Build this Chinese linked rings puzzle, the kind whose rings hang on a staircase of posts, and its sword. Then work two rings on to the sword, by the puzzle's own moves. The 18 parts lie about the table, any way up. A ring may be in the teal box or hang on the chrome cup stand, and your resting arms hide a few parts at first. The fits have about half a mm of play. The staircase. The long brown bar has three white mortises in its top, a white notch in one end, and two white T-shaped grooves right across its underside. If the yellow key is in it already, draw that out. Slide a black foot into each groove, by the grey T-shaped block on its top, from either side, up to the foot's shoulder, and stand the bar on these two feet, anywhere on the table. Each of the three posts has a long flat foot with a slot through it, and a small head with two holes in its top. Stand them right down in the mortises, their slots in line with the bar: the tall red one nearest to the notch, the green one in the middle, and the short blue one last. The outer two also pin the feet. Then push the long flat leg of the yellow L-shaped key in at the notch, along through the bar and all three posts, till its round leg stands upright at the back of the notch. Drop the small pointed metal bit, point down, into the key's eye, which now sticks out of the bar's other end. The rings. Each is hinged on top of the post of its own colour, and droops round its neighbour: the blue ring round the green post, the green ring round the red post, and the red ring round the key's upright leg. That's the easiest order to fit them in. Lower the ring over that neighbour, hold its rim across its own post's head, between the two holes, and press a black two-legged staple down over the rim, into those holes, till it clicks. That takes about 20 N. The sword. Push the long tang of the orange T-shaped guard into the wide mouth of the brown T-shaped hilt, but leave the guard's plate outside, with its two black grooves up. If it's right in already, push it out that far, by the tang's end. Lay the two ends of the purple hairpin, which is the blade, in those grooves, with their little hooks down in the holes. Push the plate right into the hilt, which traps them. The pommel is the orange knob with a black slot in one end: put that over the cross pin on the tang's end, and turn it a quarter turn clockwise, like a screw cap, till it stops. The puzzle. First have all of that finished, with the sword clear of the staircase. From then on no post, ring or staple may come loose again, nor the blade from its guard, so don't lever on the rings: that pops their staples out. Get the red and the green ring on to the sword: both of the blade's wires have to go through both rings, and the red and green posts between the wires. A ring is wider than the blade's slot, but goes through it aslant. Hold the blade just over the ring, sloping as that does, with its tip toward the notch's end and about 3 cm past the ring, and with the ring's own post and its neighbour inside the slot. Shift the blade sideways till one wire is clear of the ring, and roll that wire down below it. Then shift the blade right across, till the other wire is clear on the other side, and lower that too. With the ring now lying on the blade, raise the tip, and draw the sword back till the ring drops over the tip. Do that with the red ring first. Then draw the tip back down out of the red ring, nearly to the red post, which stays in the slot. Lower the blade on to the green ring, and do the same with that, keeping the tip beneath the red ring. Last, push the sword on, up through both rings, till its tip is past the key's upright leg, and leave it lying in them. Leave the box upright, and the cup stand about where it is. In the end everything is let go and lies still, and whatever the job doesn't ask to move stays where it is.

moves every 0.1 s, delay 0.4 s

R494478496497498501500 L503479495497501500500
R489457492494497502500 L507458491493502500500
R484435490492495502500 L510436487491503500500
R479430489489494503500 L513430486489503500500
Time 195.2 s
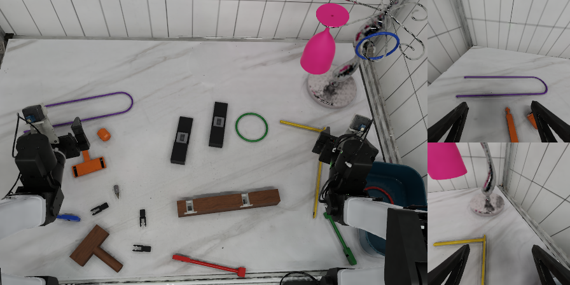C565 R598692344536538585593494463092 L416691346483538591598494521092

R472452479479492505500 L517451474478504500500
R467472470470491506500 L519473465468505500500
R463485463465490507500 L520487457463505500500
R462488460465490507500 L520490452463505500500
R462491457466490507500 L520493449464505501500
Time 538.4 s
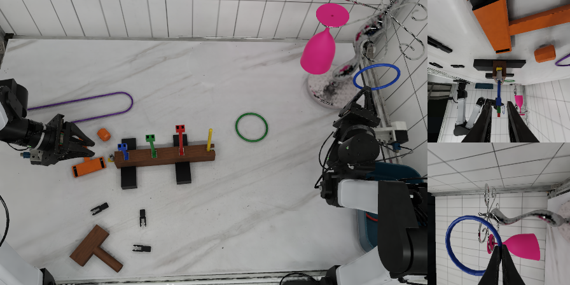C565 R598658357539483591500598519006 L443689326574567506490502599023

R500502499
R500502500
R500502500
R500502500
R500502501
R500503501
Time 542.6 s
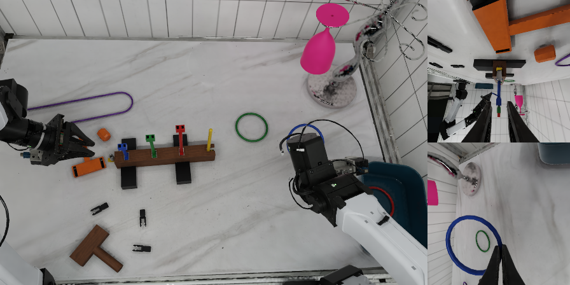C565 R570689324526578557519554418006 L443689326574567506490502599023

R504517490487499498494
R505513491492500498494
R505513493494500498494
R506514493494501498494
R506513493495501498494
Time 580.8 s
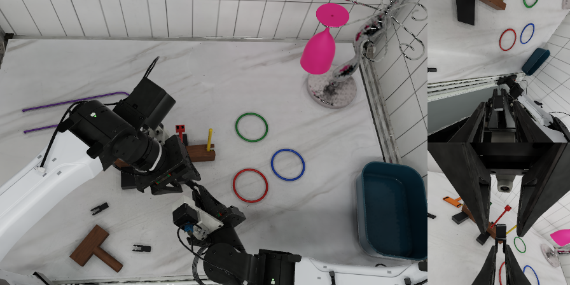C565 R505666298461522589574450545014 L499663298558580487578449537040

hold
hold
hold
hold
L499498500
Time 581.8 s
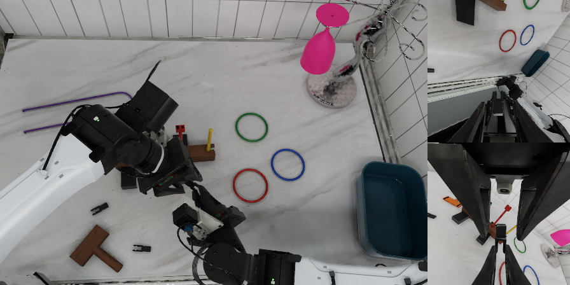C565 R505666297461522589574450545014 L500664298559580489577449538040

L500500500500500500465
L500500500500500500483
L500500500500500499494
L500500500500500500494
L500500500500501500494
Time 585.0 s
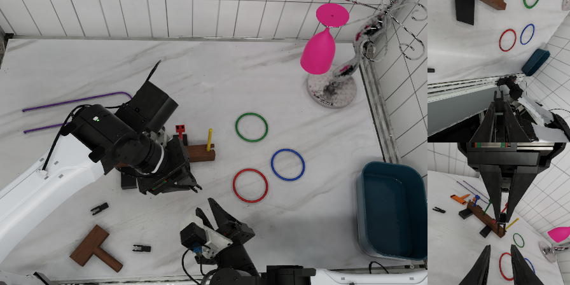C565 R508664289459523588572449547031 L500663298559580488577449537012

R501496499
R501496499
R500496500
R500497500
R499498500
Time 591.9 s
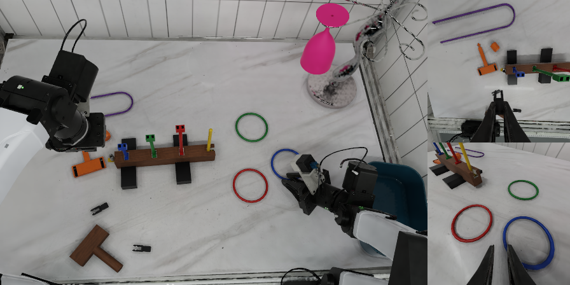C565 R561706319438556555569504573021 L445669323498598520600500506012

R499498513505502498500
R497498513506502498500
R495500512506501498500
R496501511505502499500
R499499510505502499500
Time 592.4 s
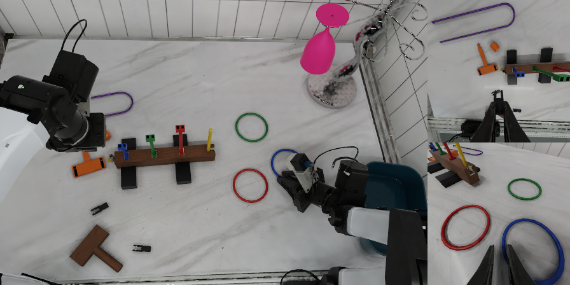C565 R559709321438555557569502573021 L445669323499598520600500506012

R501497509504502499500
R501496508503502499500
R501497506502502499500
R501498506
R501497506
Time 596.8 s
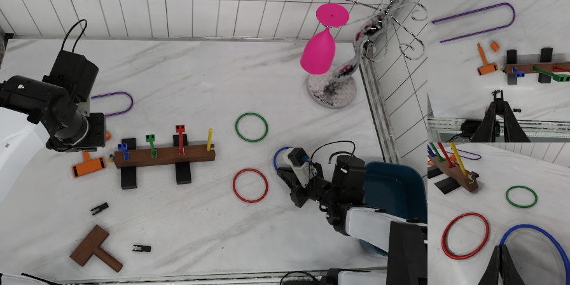C565 R557703324440554559570500572006 L445669323499598520600500506012

R470446501499496502494
R467445502500496502494
R461445503501495502494
R457442505502495503494
R452443506503494503494
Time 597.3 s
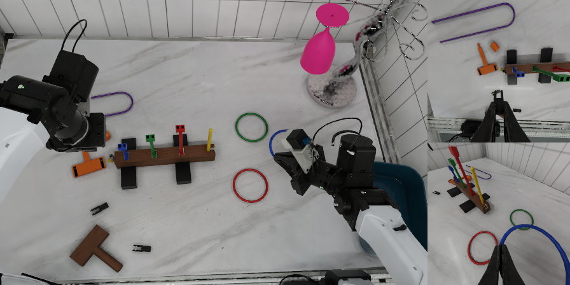C565 R549681324435553554564500577006 L445669323499598520600500506012

R449446507503493504494
R453457508503494504494
R457464508503495504494
R460467508504496504494
R471472510505498503494
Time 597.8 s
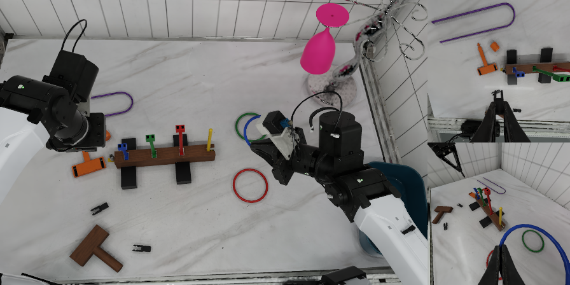C565 R531662322427552544552502585006 L445669323499598520600500506012

R469472511506498504494
R464473510506497505494
R455472509506494506494
R465473510507496506494
R464474512508497507494
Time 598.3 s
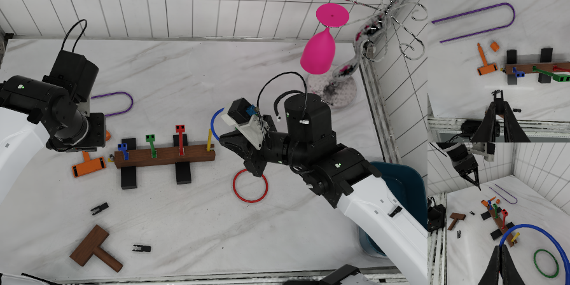C565 R515655320422551535543504590006 L445669323499598520600500506012

R460475512509496507494
R450475512510494508494
R460476512509496508494
R462481513509496509494
R459484512510496509494
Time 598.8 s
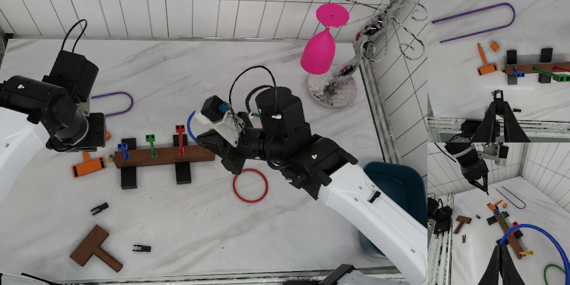C565 R503654319419552527535506593006 L445669323499598520600500506012

R453486512510494510494
R453492510509494510494
R458494511509495510494
R466493511509496510494
R472491510509497510494
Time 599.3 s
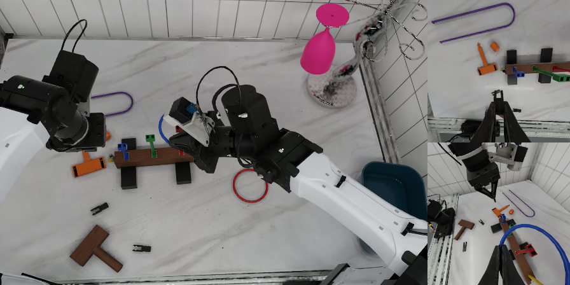C565 R489657319416550520527506596006 L445669323499598520600500506012

R477490510509498510494
R479493508509498510494
R482493506507498509494
R483498505506498507494
R485501505504498506494
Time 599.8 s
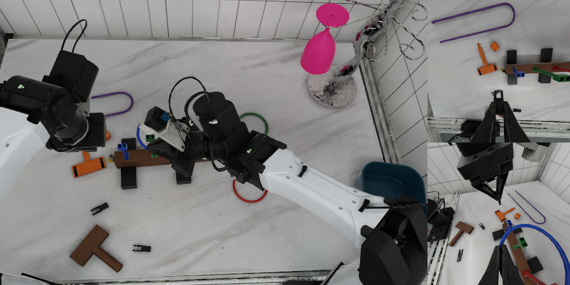C565 R479664319414549516521505598006 L445669323499598520600500506012

R485500505505498506494
R486496504505498507494
R486493504505498507494
R486493504505498507494
R485494504505498507494
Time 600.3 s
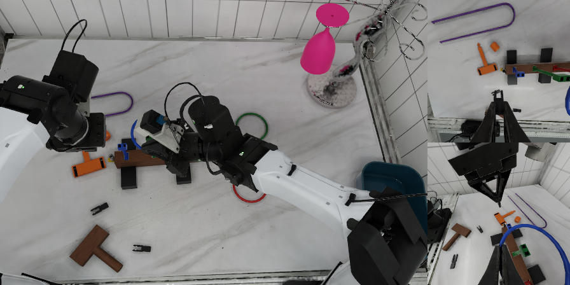C565 R476667320413546516519504598006 L445669323499598520600500506012

R485497503505498506494
R486497503505498506494
R488494503505499506494
R489491504505499506494
R490489504505499506494
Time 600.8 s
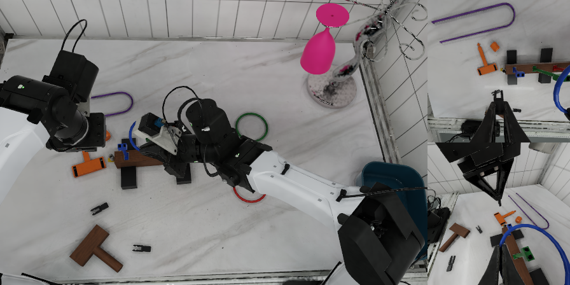C565 R475670320412545515518503598006 L445669323499598520600500506012

R489488504505499506494
R490488504504499506494
R490488504504499506494
R491489504504499505494
R493489504504500505494
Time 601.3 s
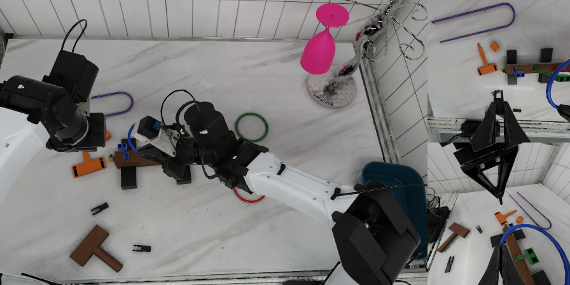C565 R474672320412545514518503598006 L445669323499598520600500506012

R495489503503500504494
R496491503502500503494
R498494502
R499496501
hold
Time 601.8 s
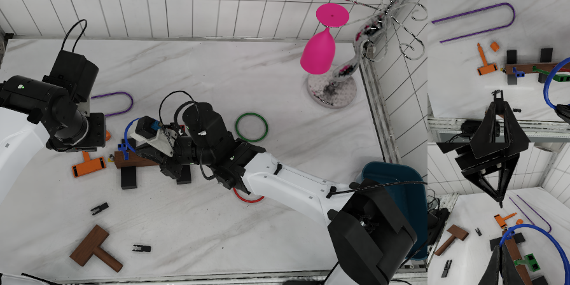C565 R472671320410542515517501599006 L445669323499598520600500506012

hold
hold
R500503499500503500494
R500505498499506500494
R500510499499505502494
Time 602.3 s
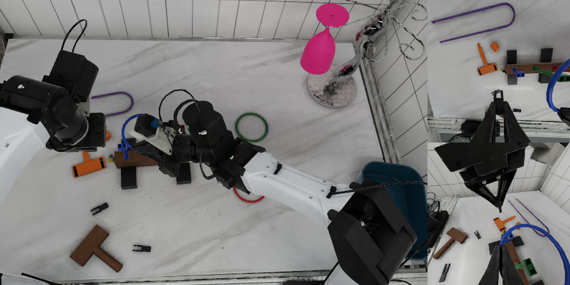C565 R471669321409539515517500599006 L445669323499598520600500506012

R503516500499505502494
R505519503499504503494
R504520504499504504494
R504520504499503504494
R504520503500503504494
R503517503500502505494
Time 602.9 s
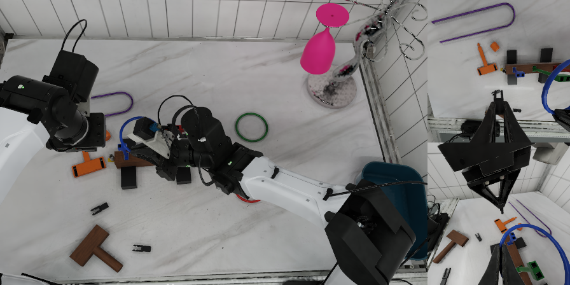C565 R470670319409537517519502598006 L445669323499598520600500506012

R503516502500502506494
R503516502500501506494 L507502503
R502516501500501507494 L514503505
R501513501500501508494 L520505508500500499490
R501512500499501508494 L524504511501499498490
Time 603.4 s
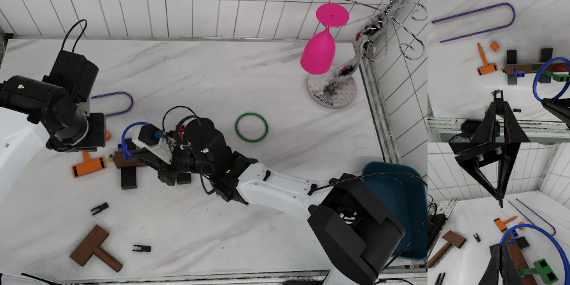C565 R470676320407532518520504598006 L445669323499598520600500506012

R502507501500501506494 L517498512503498497490
R502506501500501507494 L515497512504498497490
R501507501500501507494 L514498511504498497490
R502510500499501505494 L514498509504499497490
R503512500498502505494 L514500509503499498490
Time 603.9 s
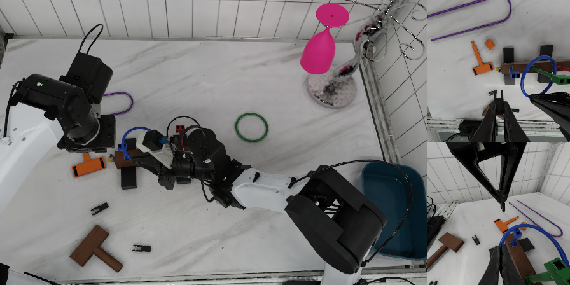C565 R469682320405525518520507598006 L449672324498599516600501505012

R503510499499502505494 L513500509503499498490
R503509499499501505494 L512501509503499498490
R503509499499501503494 L512501509503499498490
R504507498 L512500509503499498490
R504505498 L512501508503499498490
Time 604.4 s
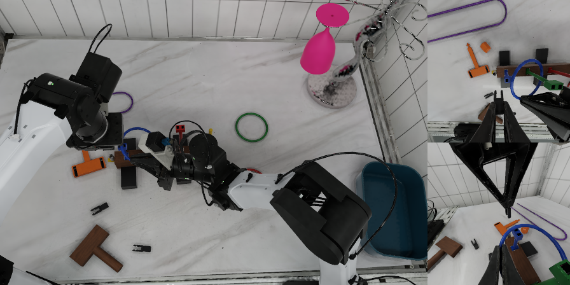C565 R467683320403517518520509598006 L452674326499598517600500506012

R505506498 L511501507503499498490
R505508498 L508499507503499498490
R505509498 L507498506502500498490
R504508499 L507498505
R503505500 L506498504
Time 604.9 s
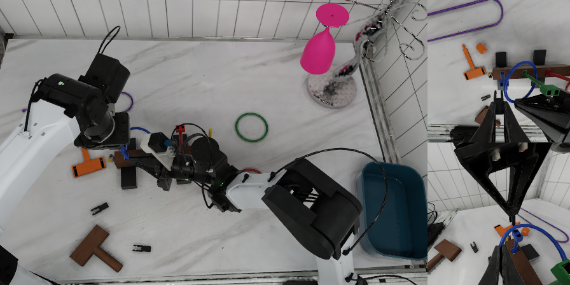C565 R467684320403513518520509598006 L455675327500598518600499506012

R501503501 L506498504
R501502501 L505497504
R501501501 L504497503
L503497502
L501499501
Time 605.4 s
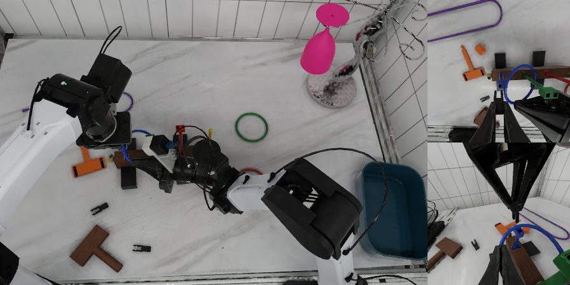C565 R468685320403514518520510598006 L456676328500598518600499506012

hold
hold
hold
R499501501
R499502501
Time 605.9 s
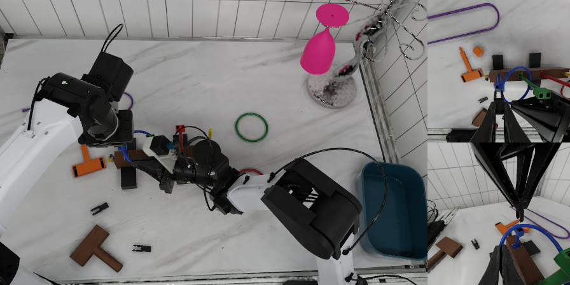C565 R468686319403514518520510597006 L457675329502598520600497506012

R498503502 L500503500
R498503502 L501505500499500501490
R497502502 L501507500
R496500503 L501508499497500501490
R496500503 L500507499
R497499502 L500507499
R497499502 L500505499498500501490
R497499502 L500505499
R497499502 L499505499
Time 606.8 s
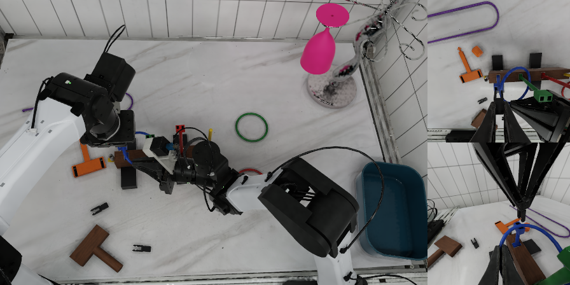C565 R468687319403514518520510597006 L458677329501598519600498506012

R497499502 L499503498
R498499501 L499502498
L499502498
L499502498
L499502498
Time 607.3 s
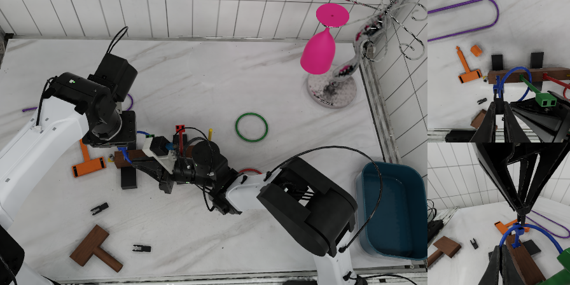C565 R468687320403514518520510597006 L458678329501598517600498506012

L499502498
L499502498
L499502498
L499502498
L499502498
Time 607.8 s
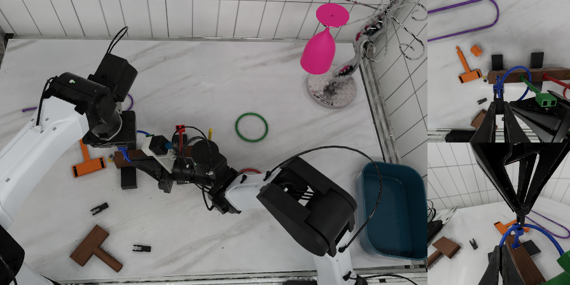C565 R467688320403514519520510597006 L458678329501598517600498506012

L499502498
L498502498
L498501499
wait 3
L499500500
L499502500499500501490
L499503500
L499504500
L499504500498500501490
L499505500
L499505500
L498505500498500502490
L498504500
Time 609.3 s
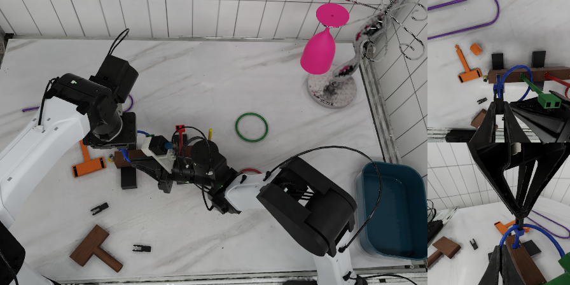C565 R467688320403514518520510597006 L458679329500599516600499506012

L498503500
hold
hold
hold
hold
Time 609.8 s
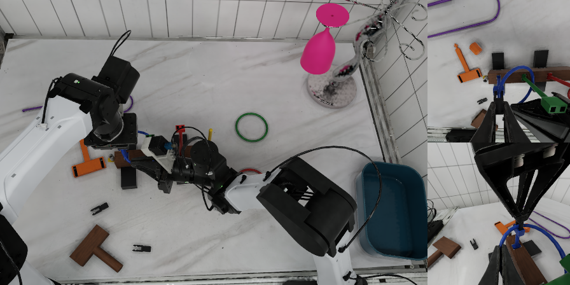C565 R467688320403514518520510597006 L458681329500599515600500506012

R500500501500500500514
R500500501500500500510
R500500501500500500508
hold
hold
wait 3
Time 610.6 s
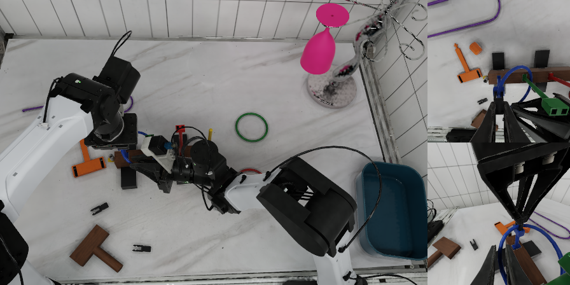C565 R467687320403514518520510597016 L458681329499599514600500506012

R505499499
R511497498
R515496495 L500502498499500500490
R519494493 L499505495497500501490
R522488488 L498509492495500501490
R523484482 L497512490493500502490
R524483476502498502500 L496515487492500502490
R523482474503498502500 L496518485490500503490
R516485481503498502500 L496518484490500503490
R509487488503499503500 L495521482489500503490
R503491494502499502500 L494525479487500504490
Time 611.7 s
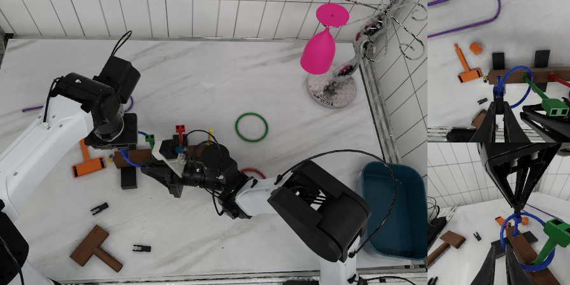C565 R474688317403517519522512597016 L458681329499599514600500506012

R503495494 L493528477485500504490
R503495495 L492531474484500505490
R503495495 L492533472482500505490
R503494496 L491536469481500505490
R501494498 L491534469481500505490
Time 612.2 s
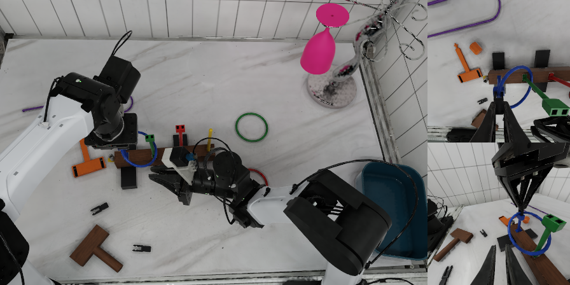C565 R479685313403516519521512597016 L458681329499599514600500506012

R500496499 L490534467481500506490
L490536465480500506490
L489537464479500506490
L488540462478500507490
L488542461476500507490
